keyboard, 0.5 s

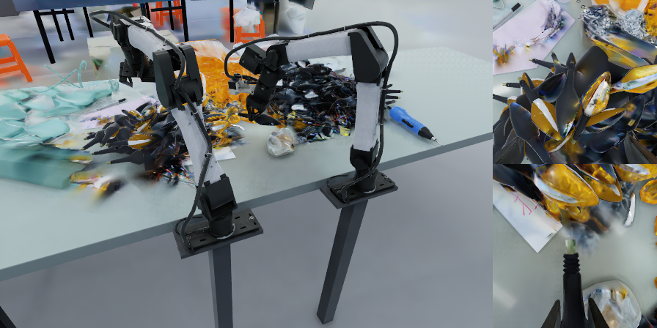R 26 539 1008, -30 93 21, 41 -7 91, 22. L -326 449 1055, -5 83 56, 100 3 5, 91. Camera 678, 0 59 81, 100 -1 0

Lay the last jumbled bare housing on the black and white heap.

R> d39 r37 w54 i4 q5 x22
